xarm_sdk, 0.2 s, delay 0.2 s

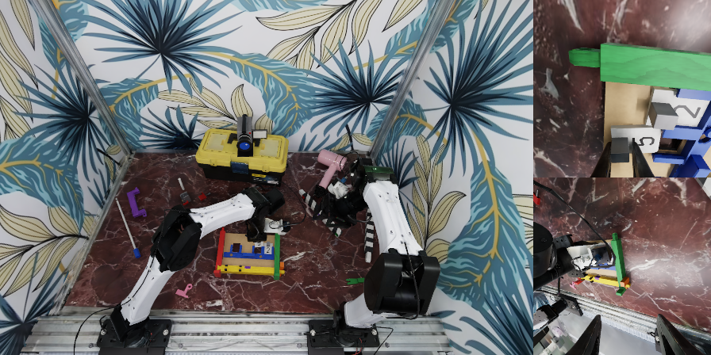R 273 -244 204, 4 49 -87, -16 -86 -49, 47. L 302 -42 25, 2 0 -100, -100 -5 -2, 17. Camera -109 -63 898, 62 -1 -79, 0 -100 2
right.set_servo_cartesian([273.2, -244.5, 204.1, -150.7, 2.5, -9.4])
right.set_gripper_position(445)
left.set_servo_cartesian([302.4, -42.5, 24.6, -178.8, 0.1, -87.0])
left.set_gripper_position(160)

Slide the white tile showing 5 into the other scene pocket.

right.set_servo_cartesian([272.9, -244.7, 203.9, -150.7, 2.6, -9.4])
right.set_gripper_position(449)
left.set_servo_cartesian([300.5, -41.5, 26.6, -179.5, 0.2, -87.0])
left.set_gripper_position(149)
